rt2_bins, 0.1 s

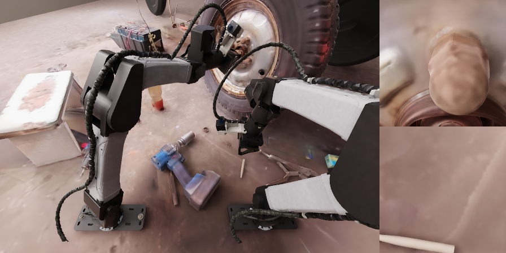R 210 -193 103, 2 13 -99, 98 -19 -1, 67. L 477 -180 311, 57 -81 -8, -81 -55 -22, 27. Camera -104 1 551, 67 -2 -75, -1 -100 2

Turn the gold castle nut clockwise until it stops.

0 128 128 128 128 128 128 68 128 128 128 154 94 123 255
